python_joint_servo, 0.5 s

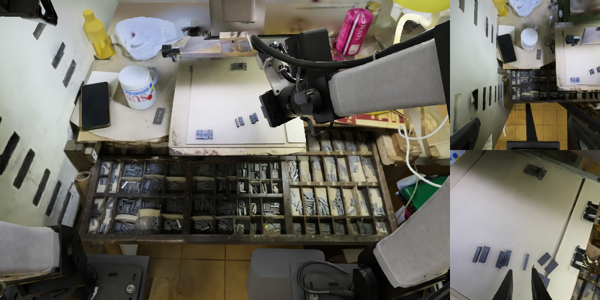R joints 18 93 41 3 -5 -10, 364 -87 52, 59 31 -75, 50 -86 4, 17. L joints 13 76 98 -85 7 12, 271 275 317, 47 0 -88, 1 -100 0, 92. Camera -88 -20 556, 55 4 -83, 4 -100 -2
right.servo_j([0.323, 1.626, 0.713, 0.055, -0.093, -0.169])
right.gripper.move(0.017)
left.servo_j([0.228, 1.329, 1.714, -1.477, 0.117, 0.203])
left.gripper.move(0.092)

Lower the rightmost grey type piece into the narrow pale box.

right.servo_j([0.397, 1.662, 0.718, 0.115, 0.107, 0.125])
